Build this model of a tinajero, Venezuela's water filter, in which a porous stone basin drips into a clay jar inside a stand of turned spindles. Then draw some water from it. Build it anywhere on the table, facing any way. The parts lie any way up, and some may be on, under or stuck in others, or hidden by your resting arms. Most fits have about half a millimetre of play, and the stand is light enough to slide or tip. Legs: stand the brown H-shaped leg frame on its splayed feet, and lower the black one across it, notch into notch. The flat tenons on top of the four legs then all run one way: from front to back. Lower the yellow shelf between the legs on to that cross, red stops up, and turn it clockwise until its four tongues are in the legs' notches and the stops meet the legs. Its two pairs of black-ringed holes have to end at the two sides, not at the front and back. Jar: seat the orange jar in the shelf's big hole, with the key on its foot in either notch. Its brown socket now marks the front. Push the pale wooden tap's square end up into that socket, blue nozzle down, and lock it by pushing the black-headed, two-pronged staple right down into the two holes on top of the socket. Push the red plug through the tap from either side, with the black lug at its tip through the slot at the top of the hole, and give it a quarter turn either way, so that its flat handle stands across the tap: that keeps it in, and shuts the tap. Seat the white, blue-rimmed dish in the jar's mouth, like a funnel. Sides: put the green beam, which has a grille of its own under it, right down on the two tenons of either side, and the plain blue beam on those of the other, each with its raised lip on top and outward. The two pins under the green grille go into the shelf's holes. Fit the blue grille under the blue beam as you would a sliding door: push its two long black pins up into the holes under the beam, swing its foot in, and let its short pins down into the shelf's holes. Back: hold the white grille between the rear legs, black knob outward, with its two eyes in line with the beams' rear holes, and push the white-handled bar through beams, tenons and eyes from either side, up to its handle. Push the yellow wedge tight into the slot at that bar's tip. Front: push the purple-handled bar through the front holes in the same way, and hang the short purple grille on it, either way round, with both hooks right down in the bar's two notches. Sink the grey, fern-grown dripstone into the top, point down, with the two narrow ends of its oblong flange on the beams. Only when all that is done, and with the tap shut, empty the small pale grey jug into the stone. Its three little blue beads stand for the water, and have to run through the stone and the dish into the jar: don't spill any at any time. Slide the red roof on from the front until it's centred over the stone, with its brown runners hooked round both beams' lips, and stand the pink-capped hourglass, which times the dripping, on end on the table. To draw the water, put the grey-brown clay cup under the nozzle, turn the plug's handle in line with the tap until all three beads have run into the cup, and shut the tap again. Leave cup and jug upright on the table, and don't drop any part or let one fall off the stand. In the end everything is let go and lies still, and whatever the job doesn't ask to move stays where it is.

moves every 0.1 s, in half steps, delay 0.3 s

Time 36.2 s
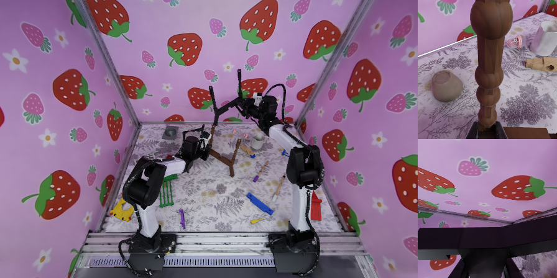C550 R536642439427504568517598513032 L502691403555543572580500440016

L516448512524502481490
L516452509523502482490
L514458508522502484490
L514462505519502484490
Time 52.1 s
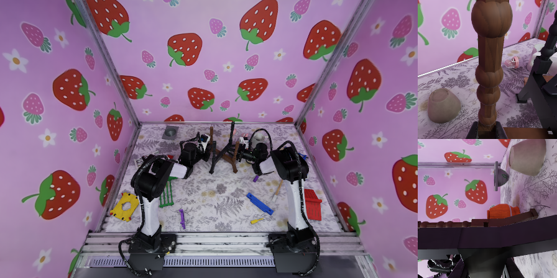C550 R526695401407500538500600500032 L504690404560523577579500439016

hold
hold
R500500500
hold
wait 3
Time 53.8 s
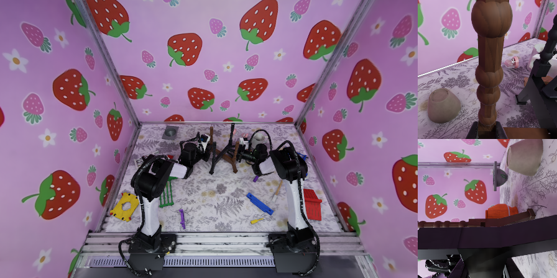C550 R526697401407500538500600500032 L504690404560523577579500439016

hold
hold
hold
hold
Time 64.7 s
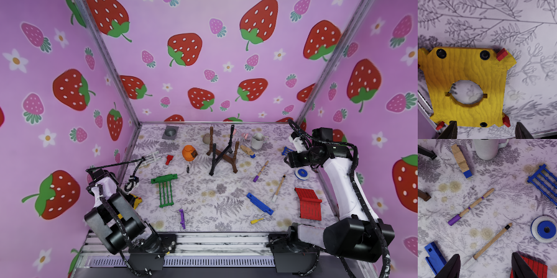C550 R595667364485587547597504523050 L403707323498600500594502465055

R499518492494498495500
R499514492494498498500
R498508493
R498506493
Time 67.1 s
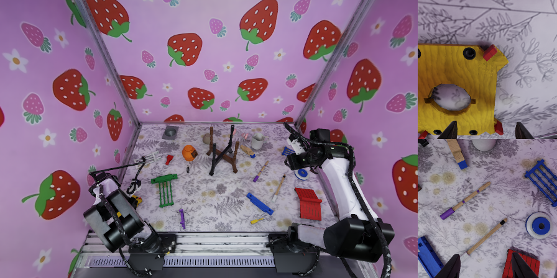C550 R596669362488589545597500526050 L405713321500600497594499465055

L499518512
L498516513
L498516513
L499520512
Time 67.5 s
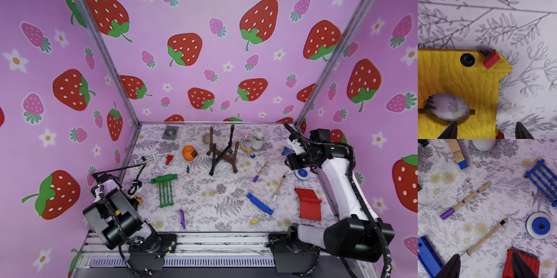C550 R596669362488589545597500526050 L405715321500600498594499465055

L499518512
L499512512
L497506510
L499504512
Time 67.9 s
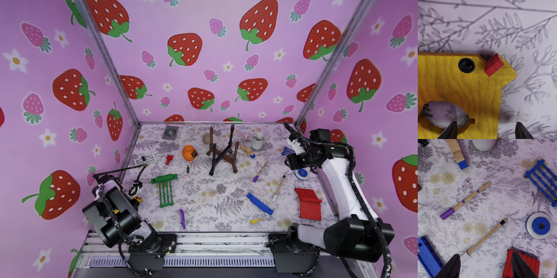C550 R596669362488589545597500526050 L404718322500600498594499465055

L500502510
L501502508
L501502508
L501502506
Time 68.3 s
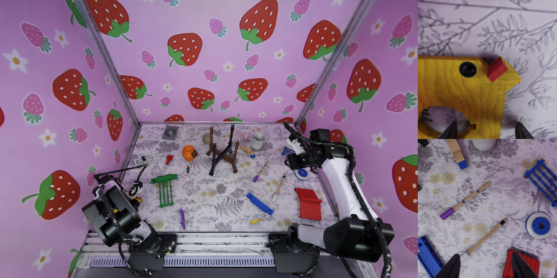C550 R596669362488589545597500526050 L404718322499600499594500465055

L501502506
hold
hold
hold
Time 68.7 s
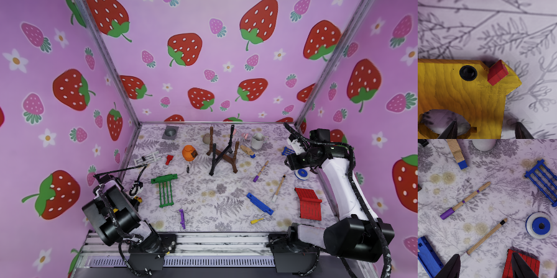C550 R596669362488589545597500526050 L404719323499600499593501465055

L502500501501500498460
L500500500501500498460
L500500500500500500463
L501500498500500500472
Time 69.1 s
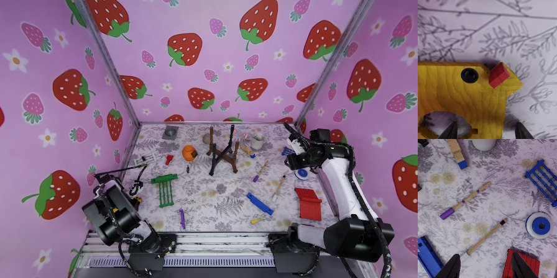C550 R596669362488589545597500526050 L404719323499600500593501464037

L501500498500500500472
L500500497500500500472
L500500497
hold
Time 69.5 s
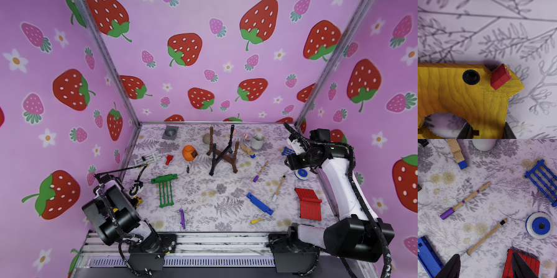C550 R596669362488589545597500526050 L404719323499600500593501464029

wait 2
L501482498
L501466498
L503448502
L501434513503502502490
L503432527505510506490
L514440535507516508490
L526444539510524510490
L530444544513530512490
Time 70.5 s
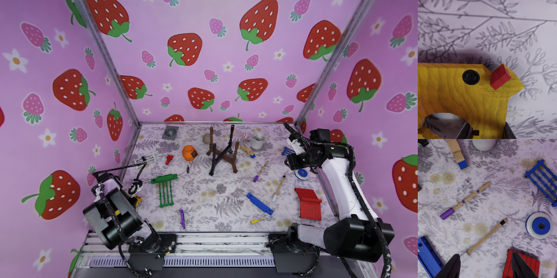C550 R596669362488589545597500526050 L405712324499600500593501463029

L532440551519534514490
L535436558521538515490
L539436558523540517490
L542436558525542516490
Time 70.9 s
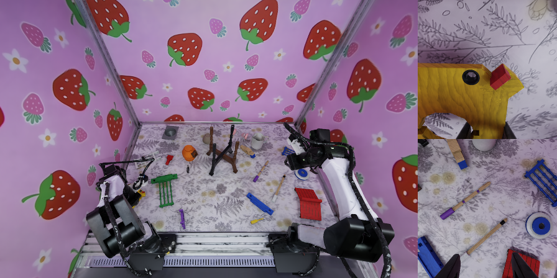C550 R596669362488589545597500526050 L411706330496600506585506448029

L543436556525542516490
L542436554528542516490
L547436554528542516490
L547434554529544514490
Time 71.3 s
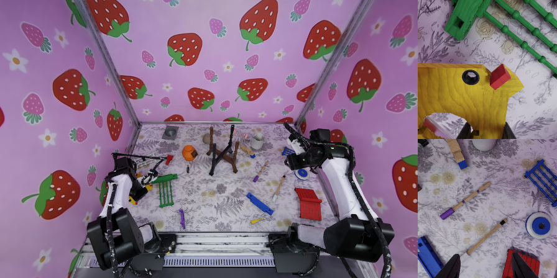C550 R596669362488589545597500526050 L420699337493598517570517431029

L550430557531544515490
L551428555532542514490
L557428554535542513490
L558426553536542512490
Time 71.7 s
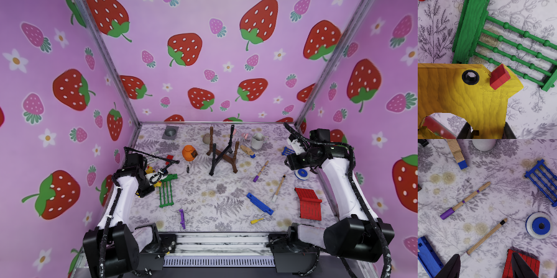C550 R596669362488589545597500526050 L430693343495596527551526418029

L561424552537542510490
L564420552540542510490
L566418551541542508490
L569416548542542506490
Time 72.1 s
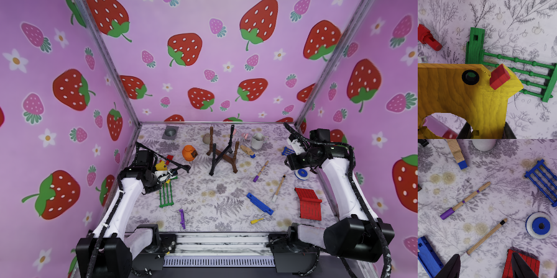C550 R596669362488589545597500526050 L441687347500593537529536411029

L545428543535528503490
R489486504500498503476 L548426540536528502490
R479474512502496507476 L557422537537530500490
R478478509501496506487 L551428535534526500490
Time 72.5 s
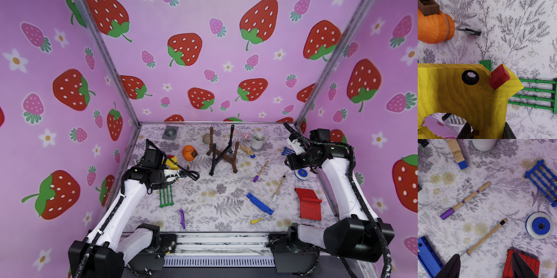C550 R596669362488589545597500526050 L452681350508588546507546411029

R461472509499494512500 L560420534538528498490
R450466508497492515500 L564416535538530498490
R452470507497492515500 L553422532537524497490
R446464505497492518500 L555418530536524494490
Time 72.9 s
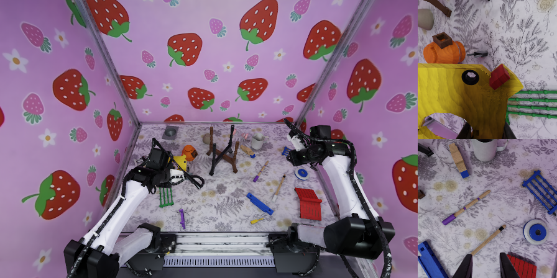C550 R594665365487587548596500527026 L460677351515585551493552415029

R438464499493490520500 L553420529536522494490
R430456503492488521500 L560416527536524494490
R424454499493486522500 L568412525538526493490
R423456493491486523500 L567414524538526493490
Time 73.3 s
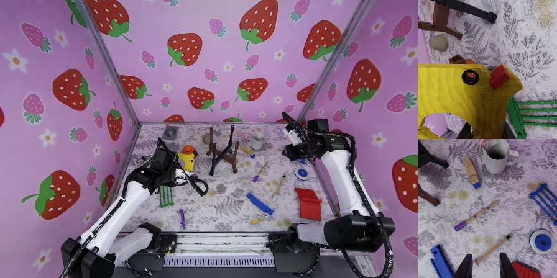C550 R587657369479585549594504533026 L468672352523581555481559421029

R419456488489486524500 L568416523538526493490
R442474487489492519500 L548428526530516493490
R442476485489492519500 L551426525532516491490
R437474481487490518500 L558424523532518491490
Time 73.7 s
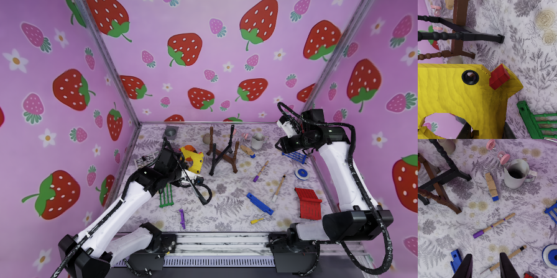C550 R575648372468581548591512541026 L479666351533575557469566431029

R421462482487486521500 L573418516534524490490
R440472483490490517500 L555424520530518490490
R442476477487490518500 L555424520531516488490
R439476472484488518500 L560422517532518487490
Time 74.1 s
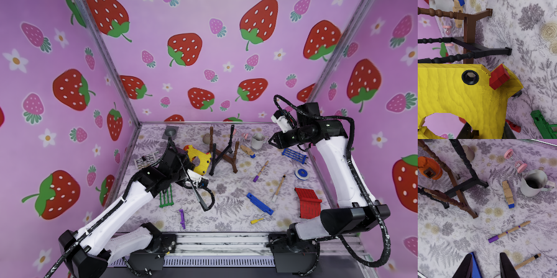C550 R566641372459579545587519546026 L486663350540571557461570440029

R421466472485484521500 L575416513535524486490
R440478473485488517500 L559422514531516485490
R442482467484488515500 L554422518529514484490
R437482464481488516500 L555426516528512486490
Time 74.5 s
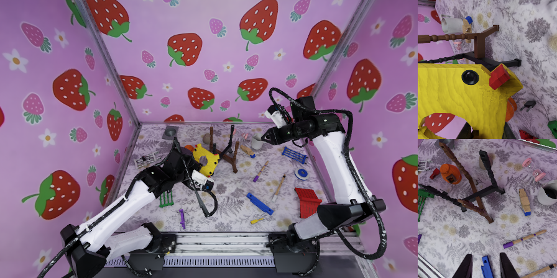C550 R556635371450576541582526551026 L494660349547567557455574450029

R421472459481484519500 L565424513529516484490
R440482466484488515500 L551428515526510485490
R445486460482488514500 L541432518525506483490
R442488455478488513500 L540434520523504485490
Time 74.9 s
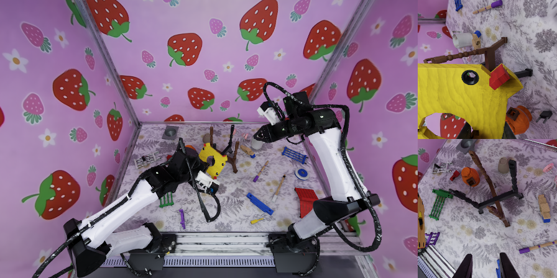C550 R546629368442573535576533556026 L502657348553564555451577458029

R430484451479484515500 L544438518523506485490
R445490460482488511500 L537440517522504484490
R457500464481490509500 L526440519519500484490
R462502467480492507500 L517440520519498484490
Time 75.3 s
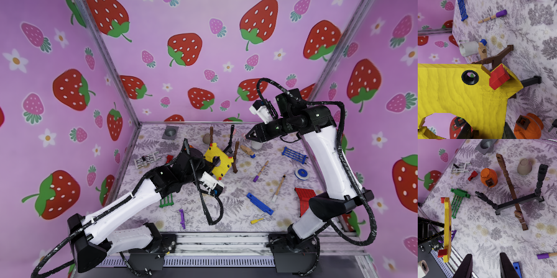C550 R537625363435570528569541560026 L506656347557562555450578464029

R460504466482490507500 L516442519518498486490
R464504468482492507500 L516444519518498486490
R473504473485494504500 L514444518515498486490
R477510478486496502500 L513450517514498488490
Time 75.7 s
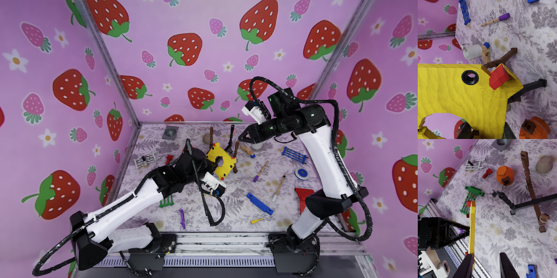C550 R530624359431569521564546561026 L508655347558560555450579466029

R480514480487496501500 L511462513510498490490
R481518481487496501500 L505482506506498495490
R482522484487496501500 L500498503
R482524484487496501500 L500502500
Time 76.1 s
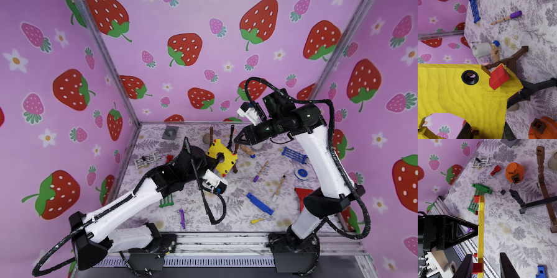C550 R527623356429568518562549561026 L509649349560553559455584470029

R485518487490498500500 L498504499
R488510489493498502500 L498506499
R492504491 L498506499
R494504491 L498506499
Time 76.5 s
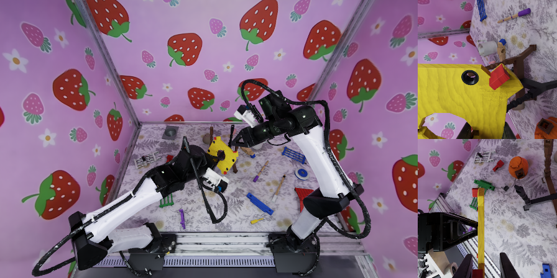C550 R525626355430570514562551559026 L510648350561552560456585472029

R496504489 L498506499
R496504489 L498506499
R497502490 L498506499
R499494492 L498506499
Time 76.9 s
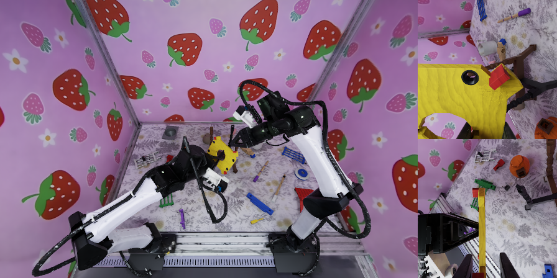C550 R524626355429569514562552559026 L510648350561552560456585472029

R500492493 L498506499
R502494494 L498506499
R502498497 L498506499
L498504499
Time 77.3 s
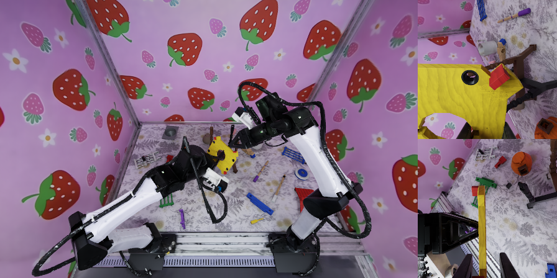C550 R524627354429569512562553558026 L510648350561552560456585472029

L498504499
L498504499
L501504498
hold
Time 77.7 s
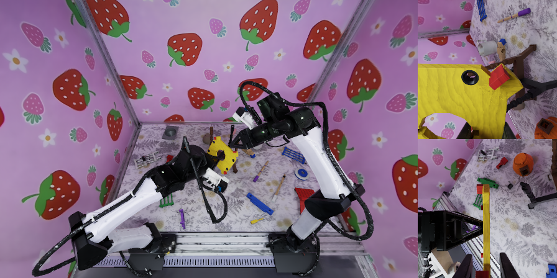C550 R524626354428569512561553559026 L510648350561552560455585472029

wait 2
R492508504
R486514505
R480520507
R477520511
R486508509
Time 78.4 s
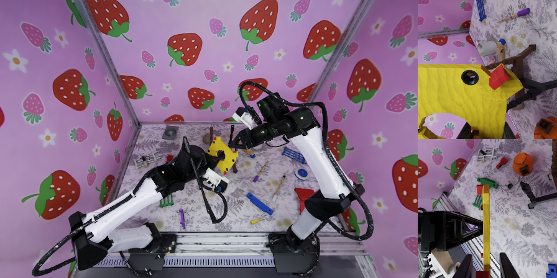C550 R523627354428569512561554558026 L510648350561552560455585471029

R486506509
R487506511
R487510508
R492502507
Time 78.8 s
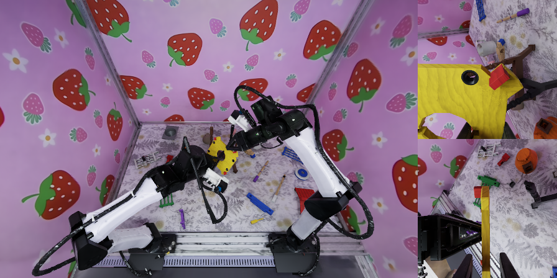C550 R520630354428569510560555558026 L510648350560553560455585471029

R492500507
R492502507
R491506506
R494506505
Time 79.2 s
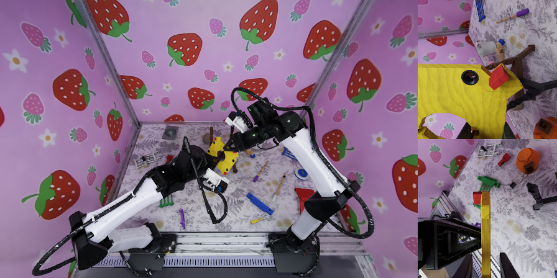C550 R518632355428569510560555558026 L510648350560553560455584471029

R496498505
R501494506
R502492504
R503492502
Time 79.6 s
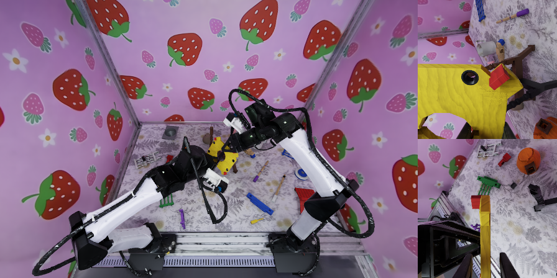C550 R516635355428569509560555558026 L510648350560553560455585471029

R503492502
R504494501
R504494501
R503494500
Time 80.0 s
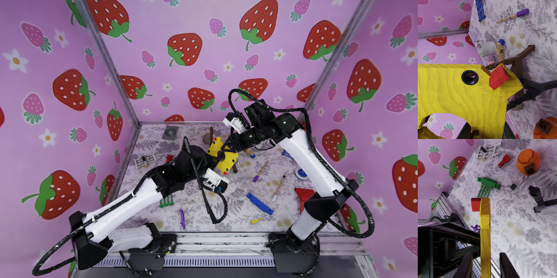C550 R516634355428569510561554558026 L510648350560553560455585471029

hold
hold
hold
hold
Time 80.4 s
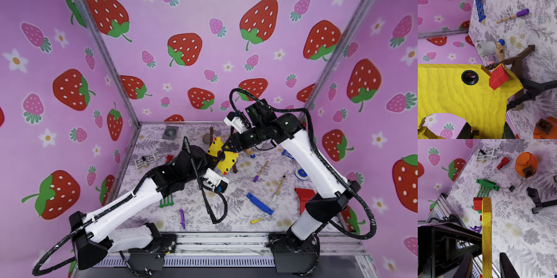C550 R516633355428569512561553559026 L510648350560553560455585471029

R499502502498500499474
R499502502498500499474
R499502502498500499490
R498500499497498500493
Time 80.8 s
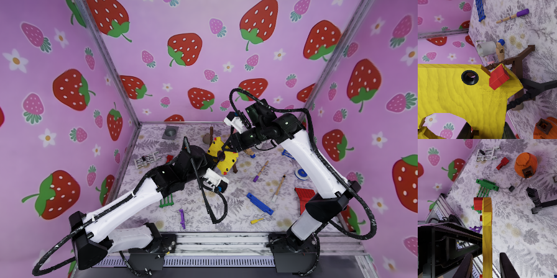C550 R517633355429569513562553559010 L510648350560553560455585471029

R498500499497498500493
R497500500497498500493
hold
hold
hold
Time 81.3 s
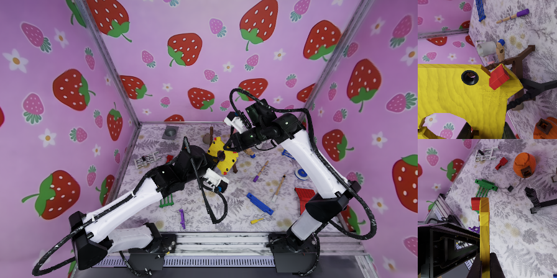C550 R517633356429569513562552558008 L510648350561553560455585471029

hold
hold
hold
hold
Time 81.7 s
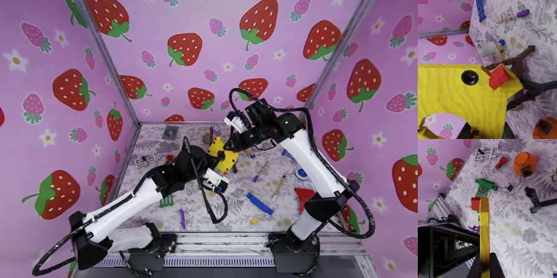C550 R517633356429570512562553558008 L510648350560553560456585471029

L501500498500500500520
L501500498500500500520
L501500498500500500518
hold
R503500502
R503500502
R503500502
